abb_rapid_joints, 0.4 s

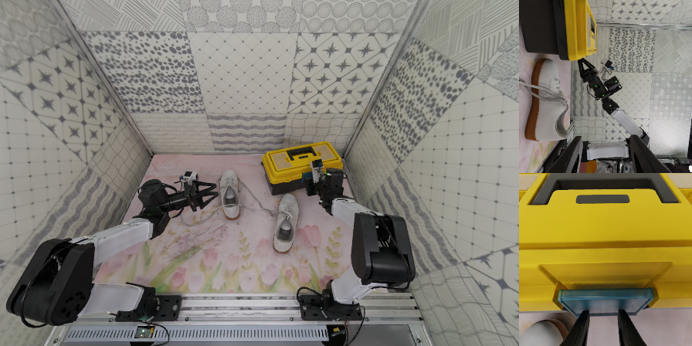R joints -4 96 50 12 -15 -9, 462 -296 127, 82 20 -54, 23 -97 -1, 30. L joints -11 83 36 44 59 -88, 328 101 242, 35 -94 -2, 4 -1 100, 47. Camera -43 -61 800, 63 -1 -78, 0 -100 1
T_ROB_R: MoveAbsJ [-4.0,95.5,50.4,12.0,-14.8,-9.3], vmax, fine, tool0;
T_ROB_R: g_MoveTo 29.8;
T_ROB_L: MoveAbsJ [-10.6,83.0,35.7,43.6,58.9,-87.6], vmax, fine, tool0;
T_ROB_L: g_MoveTo 47.5;

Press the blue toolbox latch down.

T_ROB_R: MoveAbsJ [-3.6,95.1,49.9,11.5,-14.2,-9.4], vmax, fine, tool0;
T_ROB_R: g_MoveTo 30.1;
T_ROB_L: g_MoveTo 48.0;
